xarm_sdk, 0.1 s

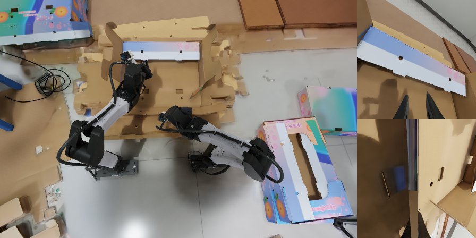R 230 -111 126, 73 -4 -68, 68 -6 73, 3. L 436 60 235, 93 -21 -31, -1 -84 53, 21. Camera -151 -29 1017, 36 -6 -93, -8 -100 3
right.set_servo_cartesian([230.2, -110.5, 125.9, 133.1, -0.7, 86.1])
right.set_gripper_position(28)
left.set_servo_cartesian([436.1, 59.9, 235.1, 119.8, -52.0, 53.2])
left.set_gripper_position(198)

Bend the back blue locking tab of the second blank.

right.set_servo_cartesian([231.6, -111.7, 127.7, 132.6, -1.5, 86.2])
right.set_gripper_position(0)
left.set_servo_cartesian([417.8, 82.2, 264.1, 138.1, -68.4, 31.1])
left.set_gripper_position(250)
